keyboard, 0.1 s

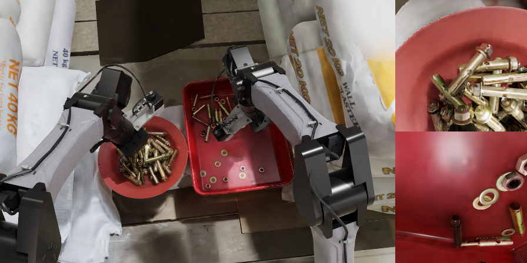R 142 779 421, 25 94 23, -53 -6 84, 28. L -158 770 351, 19 96 19, 73 -1 -69, 9. Camera 934, -1 90 44, 100 2 0

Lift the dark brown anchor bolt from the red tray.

R> f6 w2 k1 q1 x6 L> w1 z15
